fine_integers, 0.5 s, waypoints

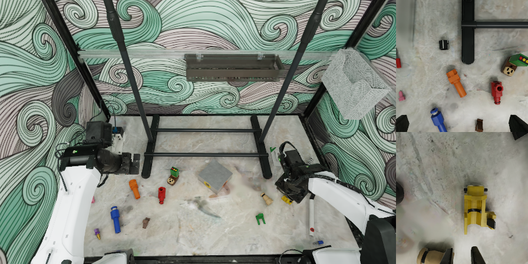R 256 -294 76, 17 -18 -97, -75 -66 -1, 16. L 292 326 238, 43 0 -90, 0 -100 0, 97. Camera -52 74 844, 63 -1 -78, -1 -100 1
25550,-29391,7575,27591,-12468,3562,1559,29200,32626,23776,30601,-27,6946,9680

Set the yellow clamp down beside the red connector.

26224,-30672,3071,27408,-12549,3563,1429,29188,32624,23770,30600,-4,6928,9680
